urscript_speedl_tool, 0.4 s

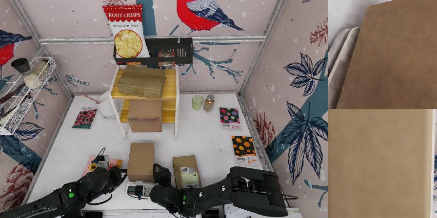R -43 768 302, -41 37 83, 2 -91 41, 46. L -171 770 298, 54 56 63, 56 -80 23, 0. Camera 876, -1 76 65, 100 1 0

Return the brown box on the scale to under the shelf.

speedl(in_tool([-0.017, 0.006, 0.010, 0.00, -0.03, -0.02]), a=5) # right
rq_move(127) # right
speedl(in_tool([0.016, -0.002, 0.009, 0.00, 0.04, -0.03]), a=5) # left
rq_move(255) # left
